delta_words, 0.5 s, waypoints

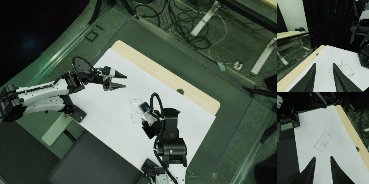R 38 742 113, -41 75 52, 79 1 61, 36. L -66 748 282, 99 8 -12, -12 -2 -99, 42. Camera 996, 0 96 29, 100 0 0

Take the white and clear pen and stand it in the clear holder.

R left 1 away 1 tipnear 1 ccw 1 open 1 L right 0 open 1
